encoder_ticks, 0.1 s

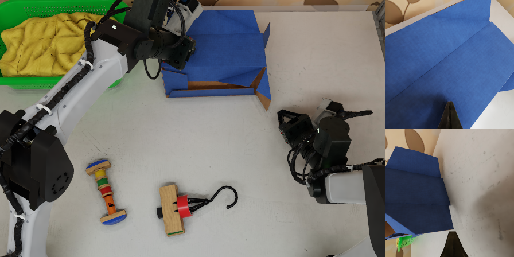R joints 2 99 23 51 -18 62, 389 -243 49, 85 33 -41, -24 -45 -86, 0. L joints -28 130 121 -40 18 2, 502 -19 159, 40 -56 -72, -64 -74 22, 0. Camera 14 -27 834, 40 1 -92, 0 -100 -1
2068,3177,2311,2625,1847,2754,0,1731,3528,3427,1590,2252,2065,0

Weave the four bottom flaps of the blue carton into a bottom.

2068,3192,2324,2650,1839,2755,0,1732,3541,3415,1553,2245,2068,0
